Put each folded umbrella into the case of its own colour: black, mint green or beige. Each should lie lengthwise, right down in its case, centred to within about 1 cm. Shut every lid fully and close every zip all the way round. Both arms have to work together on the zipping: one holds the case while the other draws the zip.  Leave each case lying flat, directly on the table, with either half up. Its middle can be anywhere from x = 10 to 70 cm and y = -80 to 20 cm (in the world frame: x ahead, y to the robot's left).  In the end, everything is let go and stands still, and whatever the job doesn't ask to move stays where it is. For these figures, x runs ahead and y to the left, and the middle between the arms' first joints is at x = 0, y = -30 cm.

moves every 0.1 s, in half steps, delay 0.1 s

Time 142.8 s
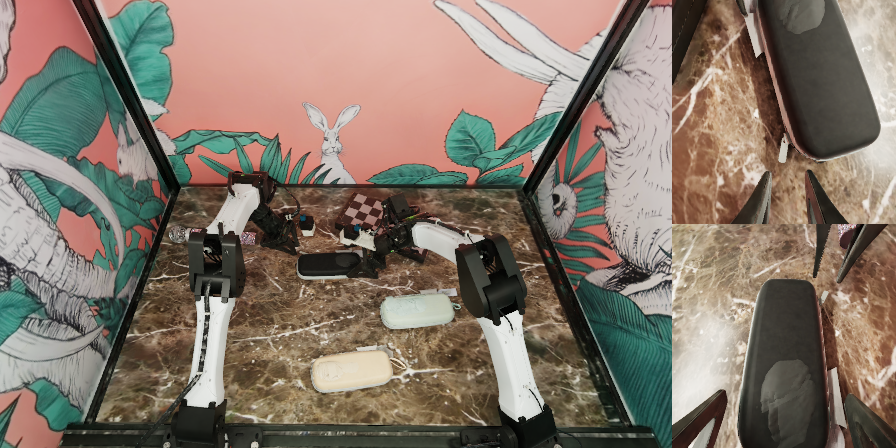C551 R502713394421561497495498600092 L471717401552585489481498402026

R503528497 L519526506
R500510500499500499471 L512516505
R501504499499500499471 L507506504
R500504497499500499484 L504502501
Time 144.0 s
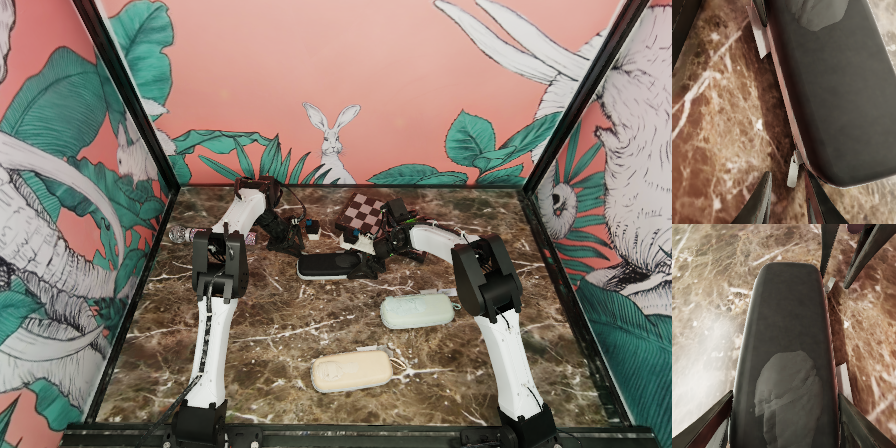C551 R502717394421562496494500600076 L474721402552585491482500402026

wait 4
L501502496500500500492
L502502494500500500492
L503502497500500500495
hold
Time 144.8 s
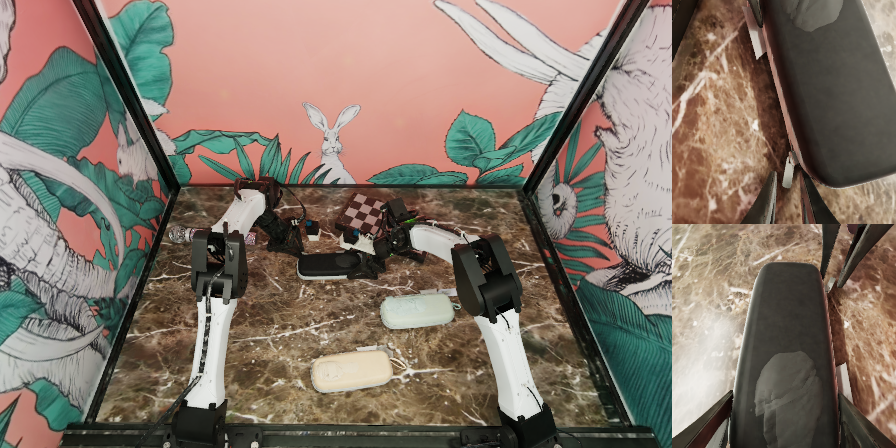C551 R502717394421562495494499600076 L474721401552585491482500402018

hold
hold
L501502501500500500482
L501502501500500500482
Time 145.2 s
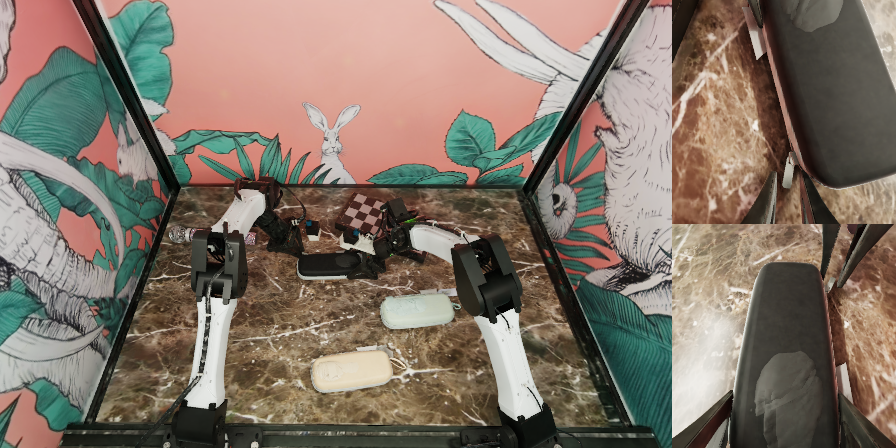C551 R502717394421562495494499600076 L474721401552585491482500402012

L499502501500500500494
L495502503
L495502503
L496502504
L484502497501484499497
L472502489501470499497
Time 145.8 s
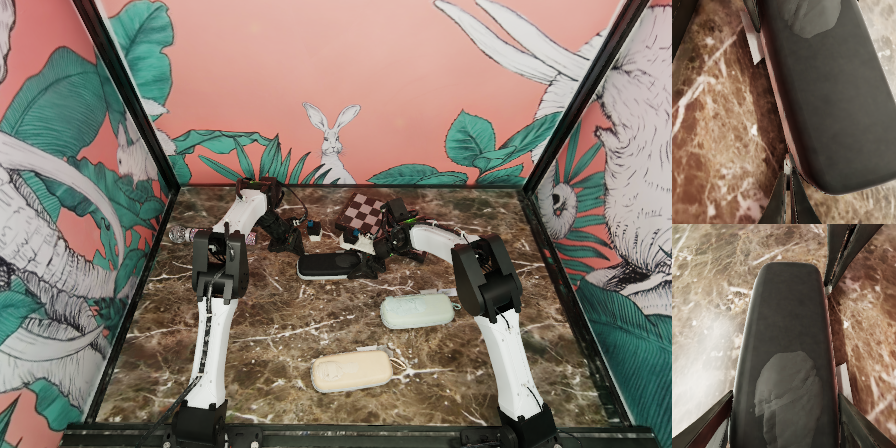C551 R502717394421562496494499600076 L475721401552585491483500402004

L463502478501452499497
L462502474499440499497
R504500504 L469502472499434499497
R504500504 L480502474500430497497
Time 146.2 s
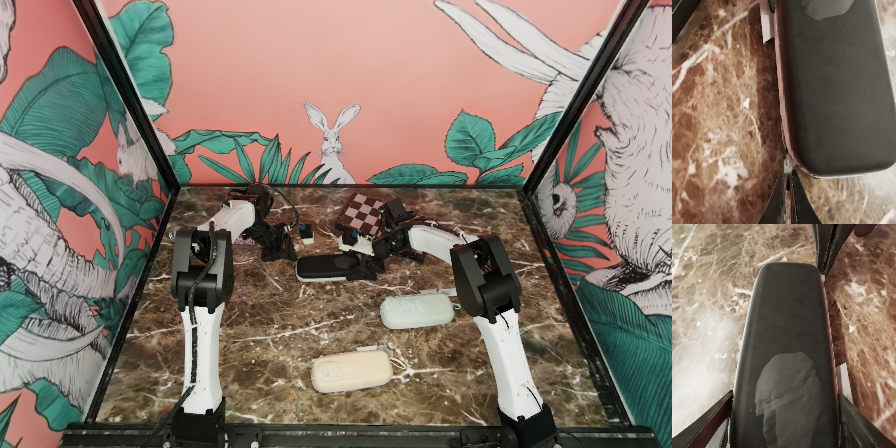C551 R502717393421561494492499600076 L469721396552585503505501400004

R504502504 L492502476500426497497
L497502479500424497497
L505502483501422496497
L507502483501422496497
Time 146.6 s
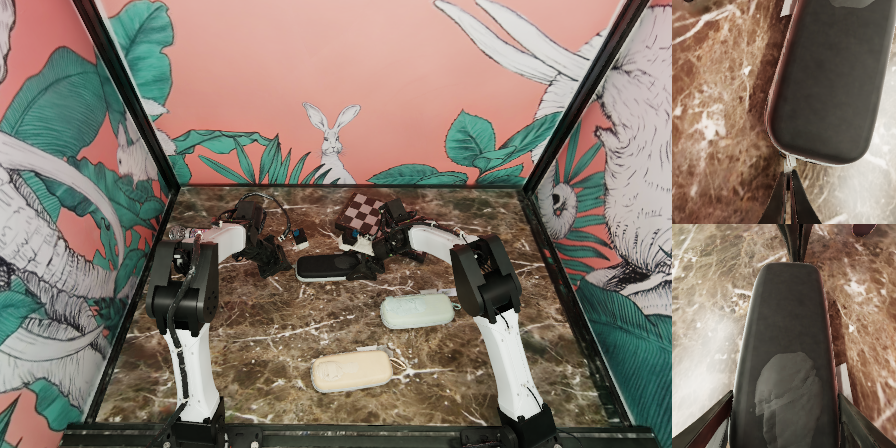C551 R502717393421561494492499600076 L466721389547586520539500408004

L510502482501420496497
L512502484502420494497
L513504482502420494497
L516504479502420494497
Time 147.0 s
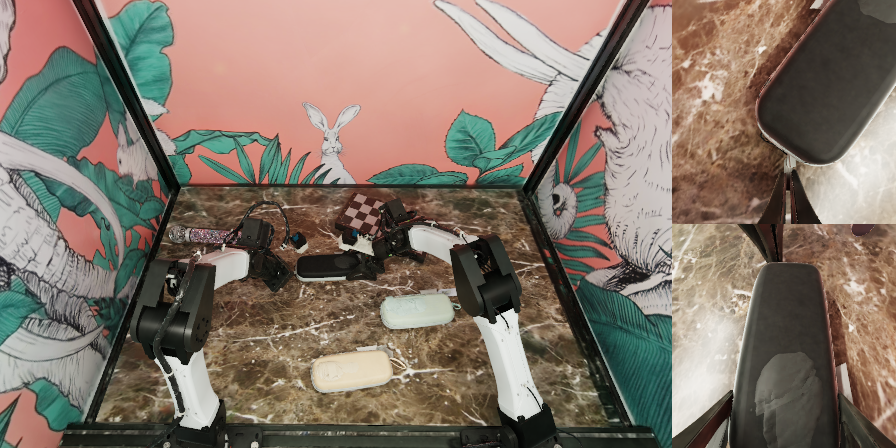C551 R502717393421561494493500600076 L467720383536586536569501428004

L523504480502418494497
L526504480502418494497
L533504484502418494497
L540506485505420494497
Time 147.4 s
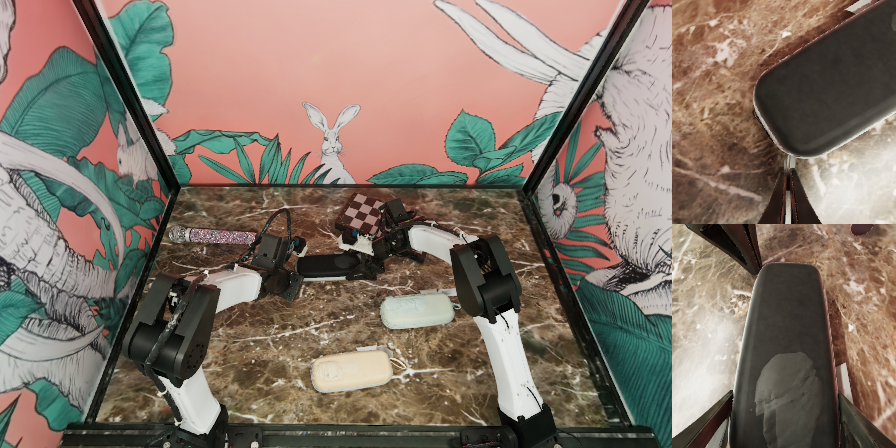C551 R502717393421561494493500600076 L470720378519587546591502459004

L544506493505426494497
L540506501505430494497
L536506511504440496497
L539506511504448496497
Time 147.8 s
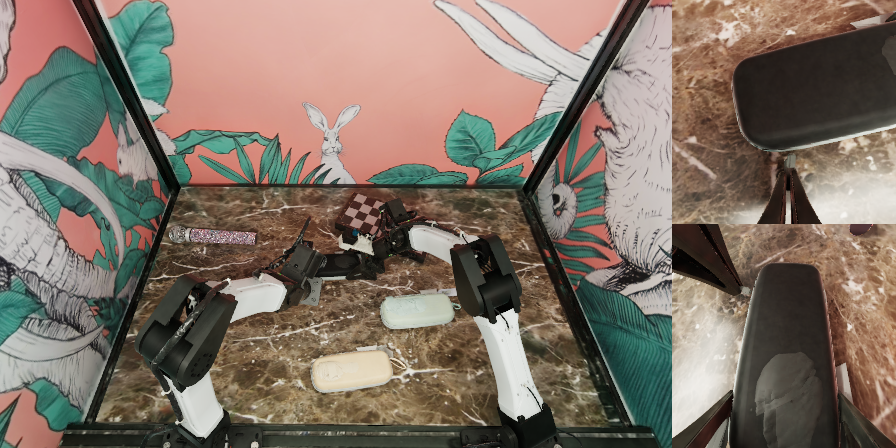C551 R502717393421561495494500600076 L478720375506586551599502484004

L543506512504462496497
L546506512504472496497
L550506513504480496497
L555504514505486497497
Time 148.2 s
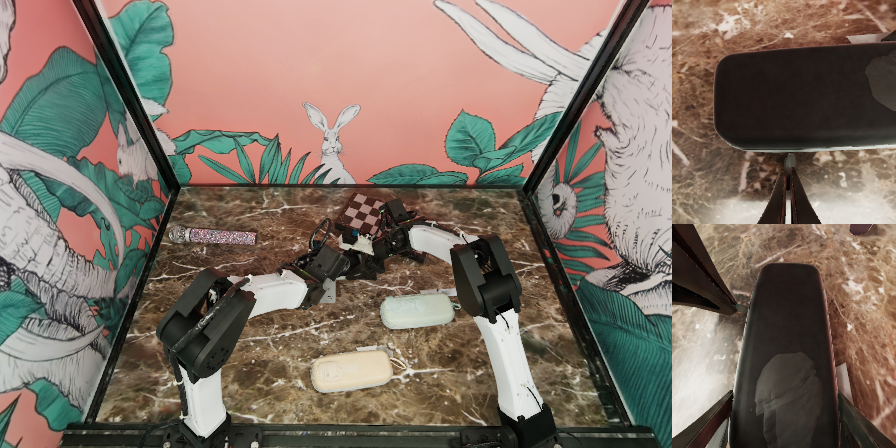C551 R502717393421561495494500600076 L485720375496586551600502503004

L557504514505490497497
L560504514505490497497
L547504513505492497497
L535504512505496497497
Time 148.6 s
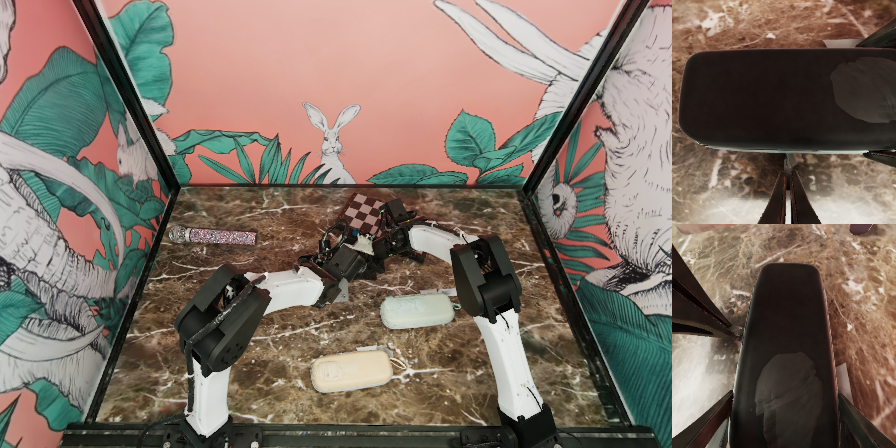C551 R502717393421561495494500600076 L490720376493586551600503509004

L522504511505498497497
L519506512504500496497
L519506512504500496516
L519506512504500496516
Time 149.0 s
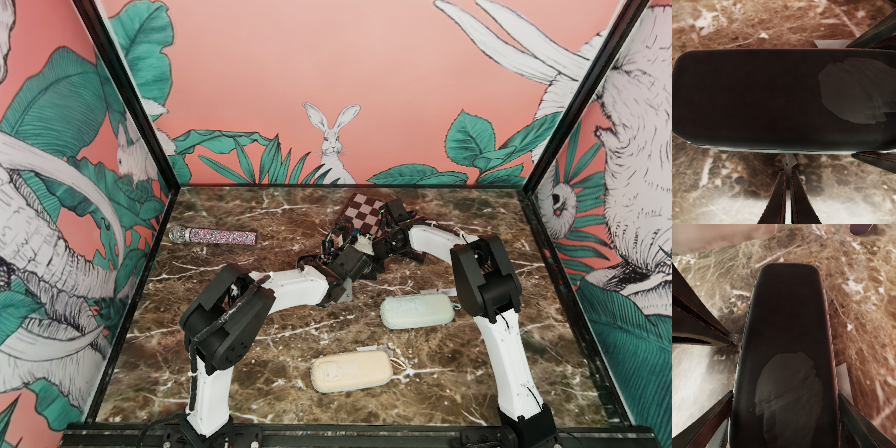C551 R502717393421561495494500600076 L493720376493586550599502510005

L516504509505500497512
L503502508
L495500509
L492500506
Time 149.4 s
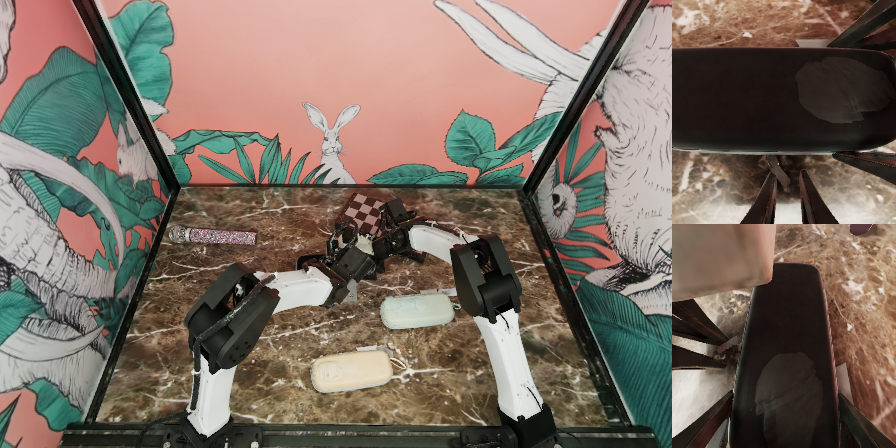C551 R502717393421561495494500600076 L496721376496586551600500509018

L490502505
L489502503
L490502502
L492500500
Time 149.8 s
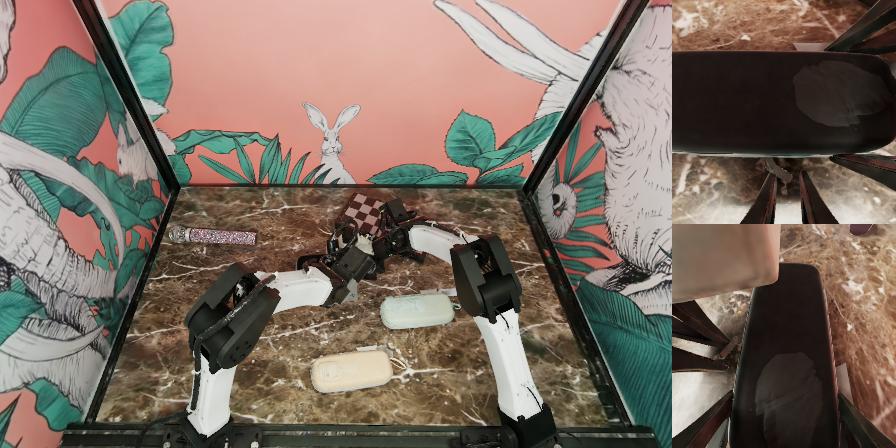C551 R502717393421561495494500600076 L496721377496585552600499509018

L493502499
L494502498
L494502498
L496502499
L496502499
L496502499
L496502499
L496502499
L496502499
L496502499
L496502499
hold
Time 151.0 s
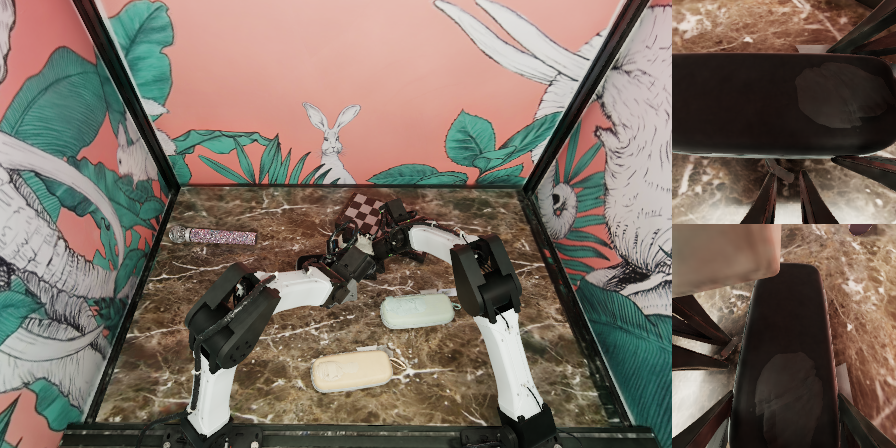C551 R502717394421561495494500600076 L496721377495585553600500509018

hold
hold
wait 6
R500500500500498500518 L501484487
R500502500500498500518 L503466476
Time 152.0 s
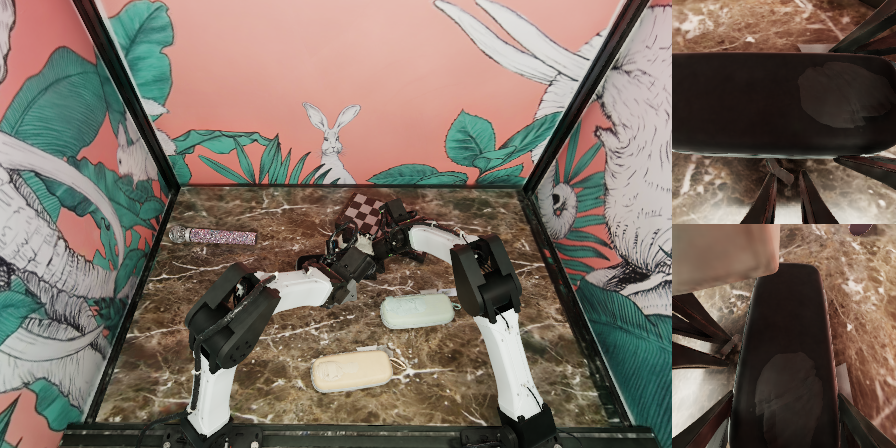C551 R502717394421561495494500600077 L496721377495585553600500509018

R499500499501498501514 L504448466
R493482499502496507500 L509428463502500494500
R491476498503496508500 L515432474504500490500
R491476498503496508500 L515450484504500490500
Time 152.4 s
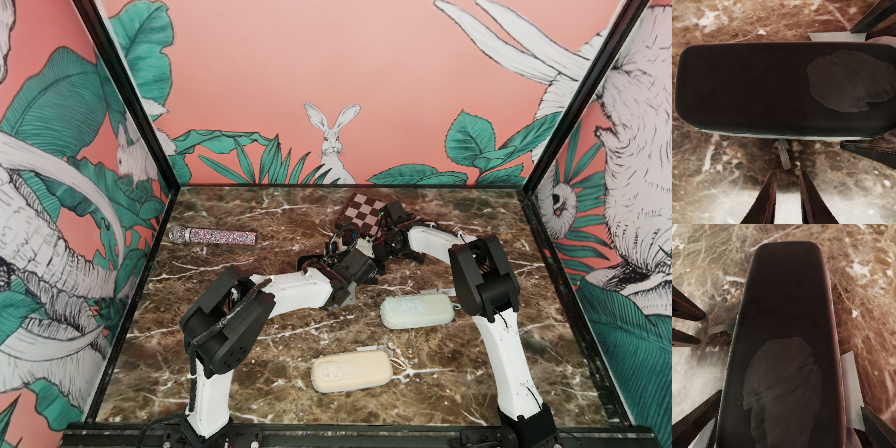C551 R503720394424564495495501600092 L494717373491585551599504510018

R493476499503496508500 L498458493505518488500
R493478499502496507500 L488452495509538487500
R493478499502496507500 L483436498514560481500
R494480500503498505500 L490418515520572475500
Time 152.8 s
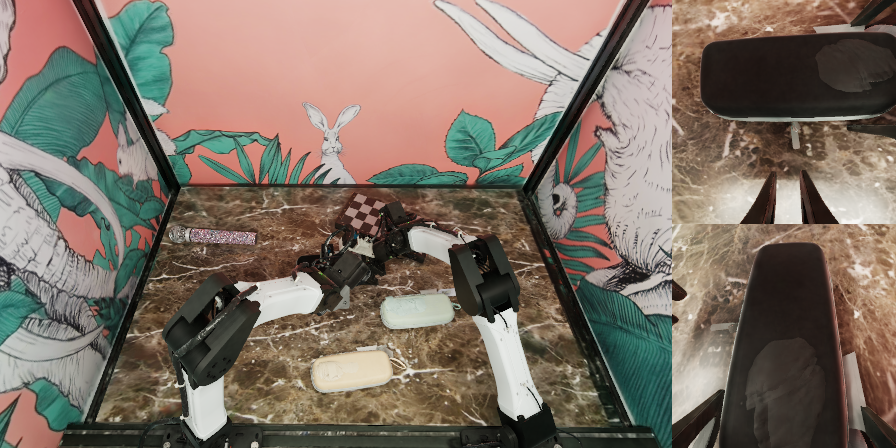C551 R503720393423564495495502600092 L491716370493586551600506505018

R495454503504498504500 L501416523522582472500
R495430503504498504500 L514418523522590472500
R496404504504498504500 L521428524524594473509
R495378509509500505500 L527432524524598473509
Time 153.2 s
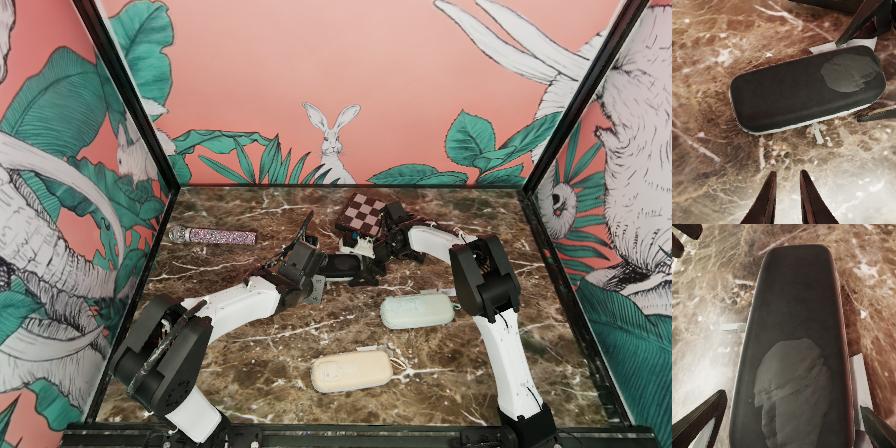C551 R503719392424564492494505600092 L481708372516583554596498474020

R498368496510506504500 L531438525527600473521
R504372477509512502500 L536438526528602471516
R507406471500536497484 L540438533529602470524
R506444473495558490484 L543438539531602471516
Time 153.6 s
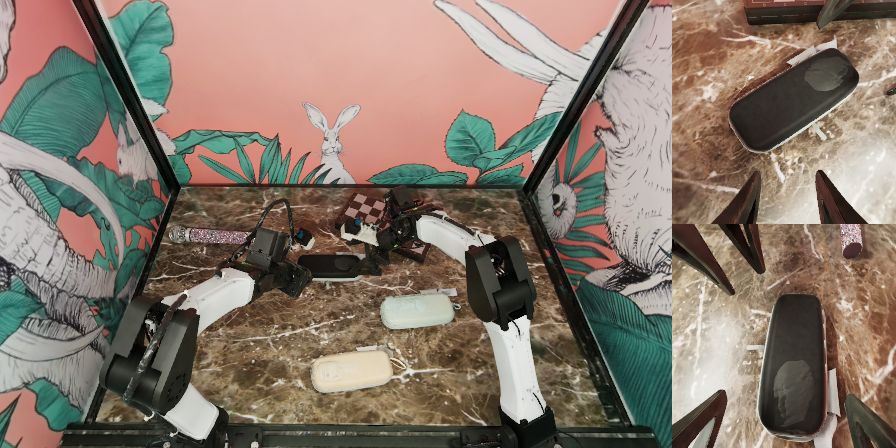C551 R504702390422563496497502600089 L477705377541579546580493440046

R496474480494574486478 L539440535528602471524
R488480495496582486487 L534444525528600471516
R488474511501590487480 L529450518525600469524
R491470519502594489486 L526456510522598469516
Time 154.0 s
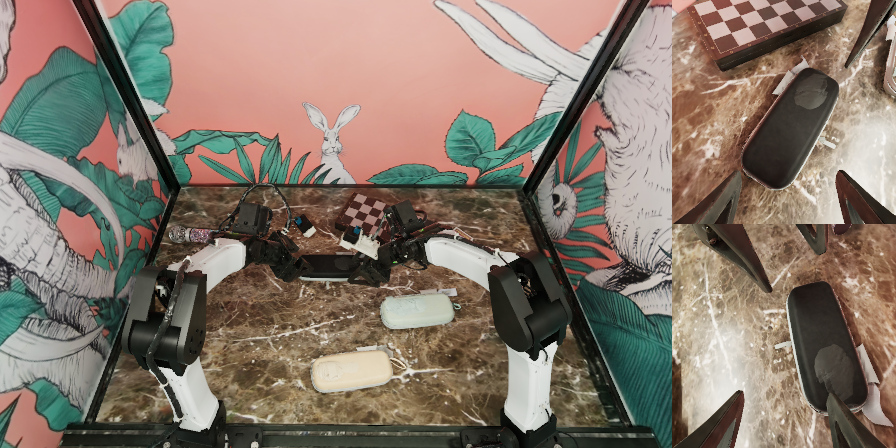C551 R505700379430570511525510596062 L478702386562572531549494413076

R493474523504596490481 L529478504518580471512
R493478523504598490488 L531496498514562472500
R491488522504594490490 L535514488509542475500
R491494519504592493495 L537522495507526477500
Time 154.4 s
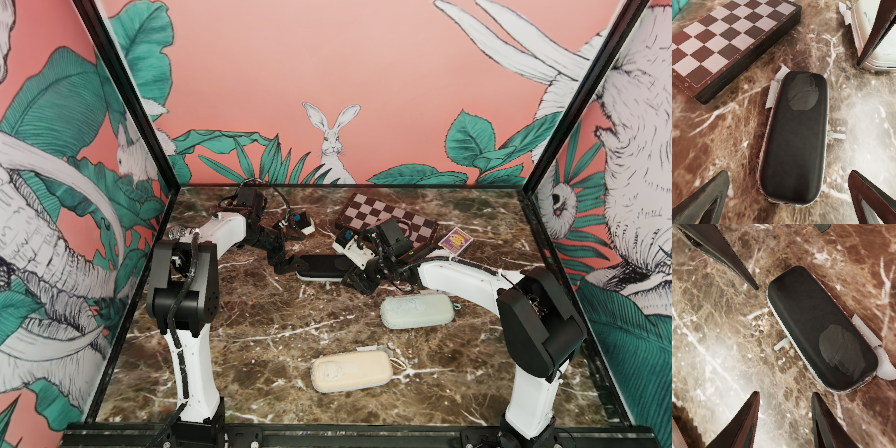C551 R503701375446578532560509580040 L479706391573567511517498401092

R490502520504590493493 L531502498507516477500
R487512521504588493495 L528480501509512478500
R482522524504588490494 L526468501506510478500
R479530521502588489500 L525466499506508478500
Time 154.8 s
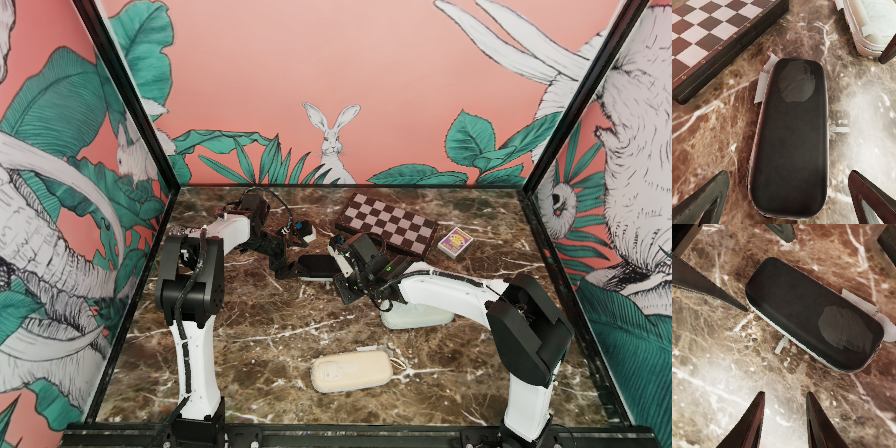C551 R501703372462582544582507557032 L479711390574567507512498401092

R483532517502586489494 L526468501505508480500
R488532513502584489495 L526468501505506480500
R502518515505564491500 L521470500503506481500
R512506516508544494500 L518472500503506484500
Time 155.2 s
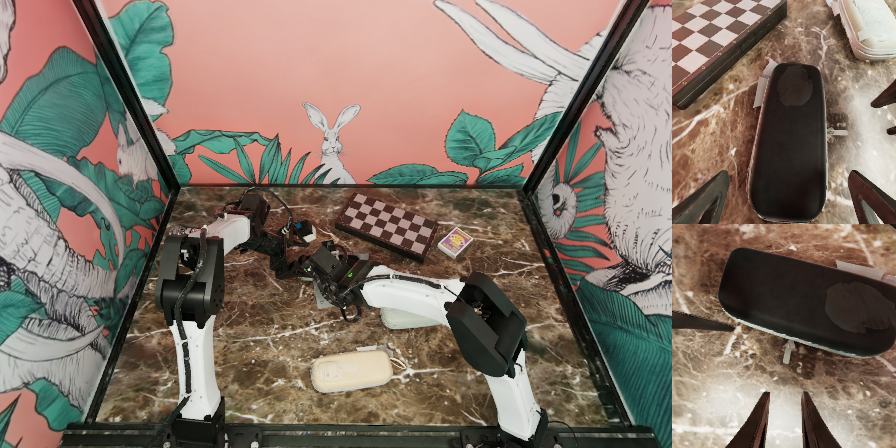C551 R495711371487586549597502522025 L480710390576564507510498401092

R519494517510528495500 L516478501504504487500
R510488522513518498500 L510484501502502491500
R501486525514514499500 L506494500
R499486526514510499500 L504498498
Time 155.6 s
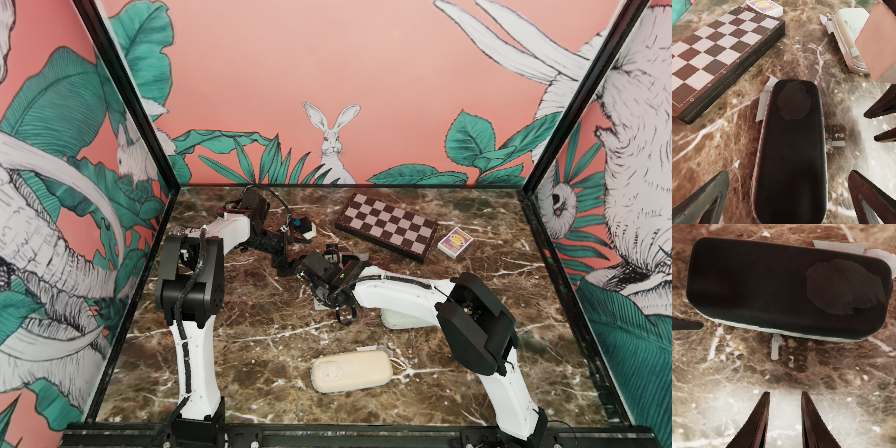C551 R497712370495587549599500511025 L482707390580559507509499400092

R497490521513508498500
R499496513510504498500
R499500507504502498500
R497500503
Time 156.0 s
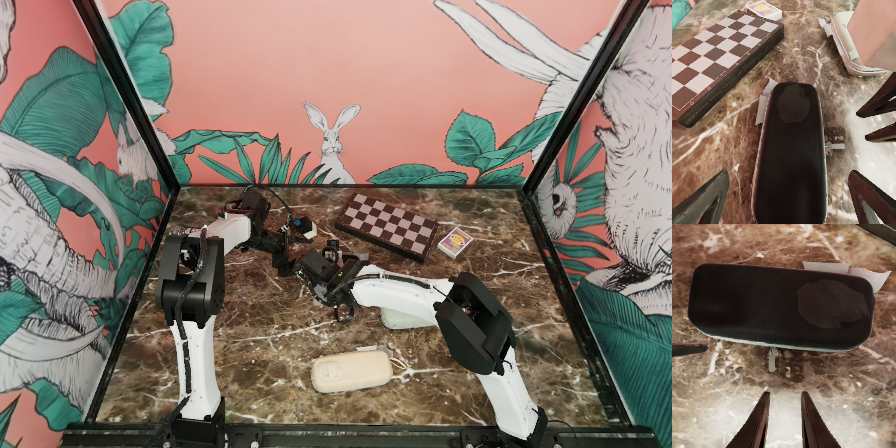C551 R498710373497585553600499507025 L482707390581559506508500400092

R494500500
R494500500
R494498500
R496498499
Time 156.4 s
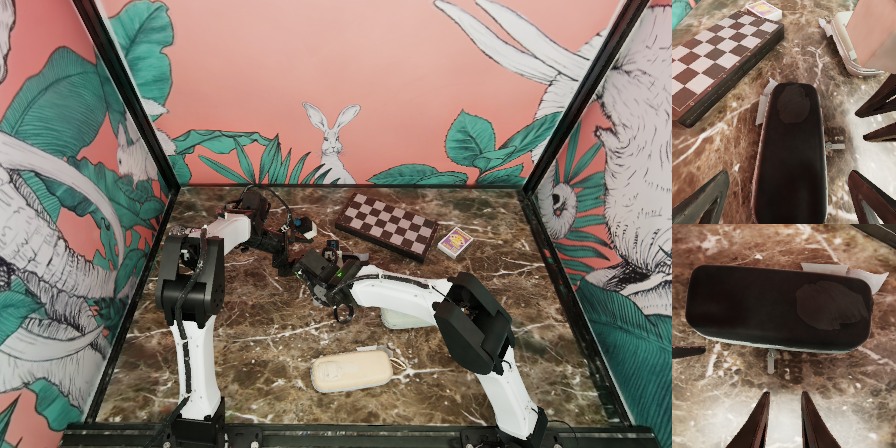C551 R498711373498584554600498507025 L482707390581559506508500400092

hold
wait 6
R491500498500504500500 L494518498500508503500
R484502497500508500500 L488536495500516503500
R481504494500512500500 L489550498500516503500
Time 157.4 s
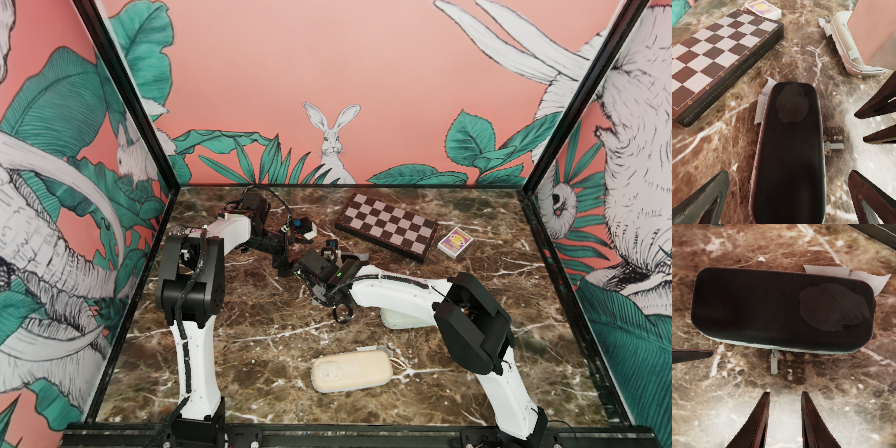C551 R496710373497584554600500507025 L482708390581559505507499400092

R487508491499514499500 L490560499499512501500
R502510494498514496500 L493556496500508500500
R510508498500510494500 L493550502
R516504501500508494500 L493538502
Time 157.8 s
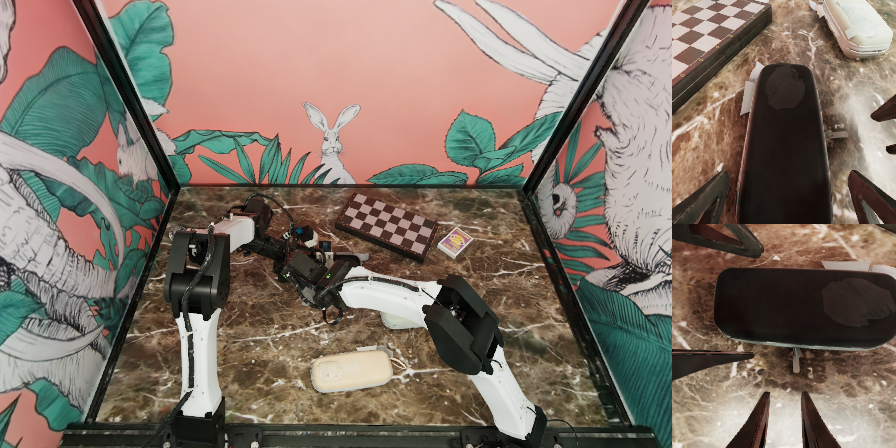C551 R492711372497584554600502503025 L482715389580560500501499400092

R516504501500506494500 L493528502
R513516509501504496500 L493520502
R512530519501504496500 L493514502
R511538523 L493514502
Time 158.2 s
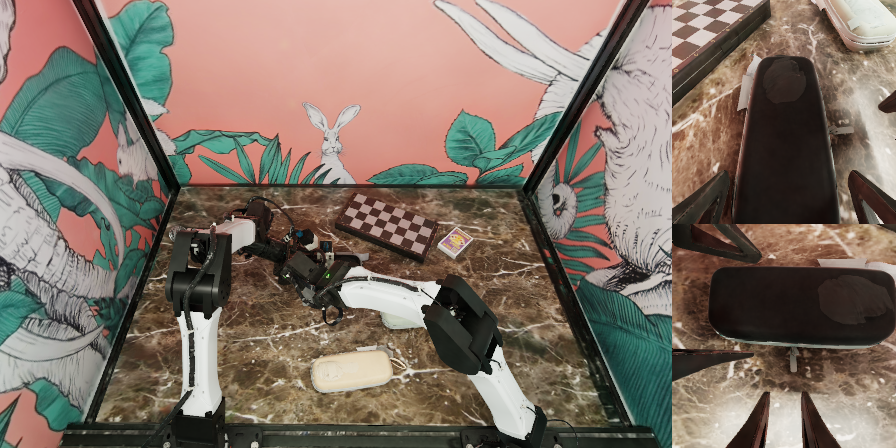C551 R492711372498584554600501502025 L482717389580560500501500400092

R510540528 L493514502
R510534531 L493514502
R510530531 L494508500
R508520524 L496500502499500499471
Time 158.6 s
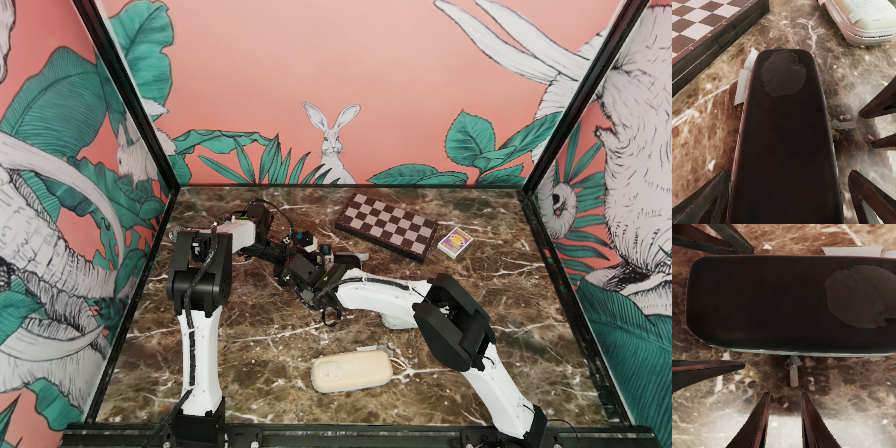C551 R492717374500584554600500500025 L482720389580560500500499400092

R507512517 L500494503501500499471
R506506511 L501494501499500499484
R508504509 L501496501499500499487
R509504508 L501494501499500499487
